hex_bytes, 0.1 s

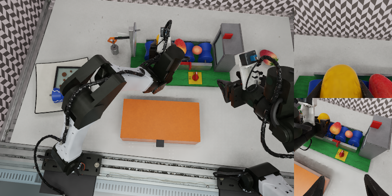R 256 578 268, -29 61 74, 93 0 37, 62. L 68 696 475, 2 32 95, 100 -1 -2, 47. Camera 799, 1 94 33, 100 -1 0

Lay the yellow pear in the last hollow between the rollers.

80080080080080080053B800800800800800800FBD
